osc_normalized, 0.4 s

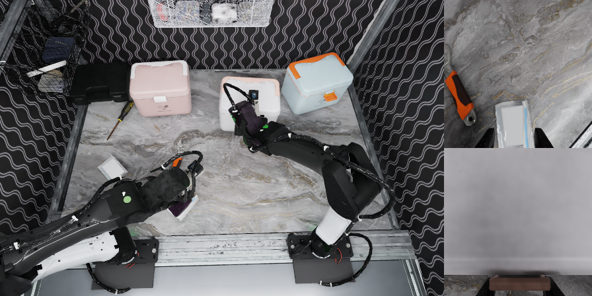R 409 -99 126, 75 -7 -65, -9 -100 0, 43. L 151 108 148, 43 -37 -82, -74 -67 -9, 38. Camera -99 17 897, 46 -2 -89, -3 -100 1

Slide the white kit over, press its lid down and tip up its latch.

[-0.384, -0.201, 0.000, 0.002, -0.003, 0.055, 0.33, 0.555, -0.368, 0.165, -0.071, 0.032, -0.350, 0.33]
